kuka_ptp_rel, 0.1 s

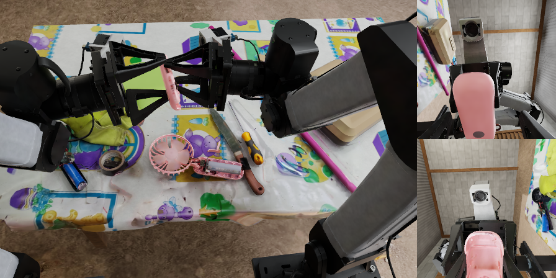R joints 11 93 31 66 -72 95, 292 -9 217, 12 99 2, -3 3 -100, 39. L joints -12 91 25 76 69 -98, 272 9 227, 15 -99 7, -5 6 100, 78. Camera -84 -1 570, 57 -12 -82, -12 -99 6

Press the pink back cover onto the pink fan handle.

R: PTP_REL {A1 0.04, A2 0.08, A3 0.04, A4 0.19, A5 0.02, A6 -0.03}
R: GRIP(33.3)
L: PTP_REL {A1 0.00, A2 0.08, A3 0.04, A4 0.03, A5 0.01, A6 0.01}
L: GRIP(78.1)
